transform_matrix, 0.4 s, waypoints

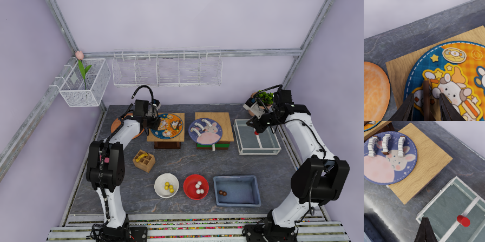R 418 -265 225, 45 44 -78, 70 -72 0, 0. L 517 187 138, 63 -29 -72, -42 -91 0, 34. Camera -113 52 887, 64 0 -77, -2 -100 -1
right matrix: 0.558 0.697 0.451 0.418 0.538 -0.717 0.443 -0.265 0.632 -0.005 -0.775 0.225; gripper: 0.000
left matrix: 0.658 -0.418 0.626 0.517 -0.300 -0.908 -0.291 0.187 0.690 0.004 -0.724 0.138; gripper: 0.034

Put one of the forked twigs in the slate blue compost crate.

right matrix: 0.560 0.691 0.457 0.418 0.527 -0.723 0.448 -0.264 0.640 -0.010 -0.769 0.226
left matrix: 0.657 -0.423 0.624 0.517 -0.303 -0.906 -0.295 0.188 0.690 0.005 -0.724 0.137; gripper: 0.000
